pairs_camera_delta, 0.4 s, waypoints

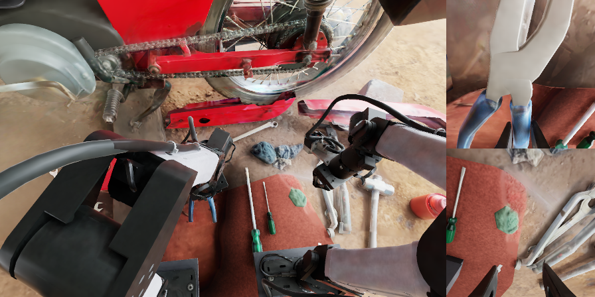R 285 90 586, -6 45 89, 86 -43 27, 44. L -47 128 614, -3 43 90, 92 -35 19, 17. Camera 703, 6 -44 -90

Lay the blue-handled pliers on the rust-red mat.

R: position x=+0 y=+0 z=+0 grip=+1 | L: position x=+40 y=+92 z=-38 rotation rx=+0.6 ry=+3.4 rz=+4.6 grip=-13
